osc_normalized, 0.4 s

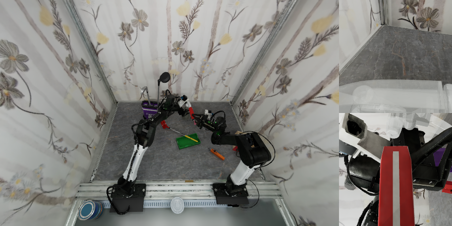R 416 -106 206, 61 79 1, 1 0 -100, 27. L 546 -90 160, 28 -92 -27, -96 -29 -2, 96. Camera -112 73 897, 63 -2 -78, -1 -100 1

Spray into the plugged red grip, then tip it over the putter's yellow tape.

[0.000, 0.000, 0.000, 0.000, 0.000, 0.000, 1.00, 0.000, 0.000, -0.002, 0.000, 0.001, 0.000, -0.57]
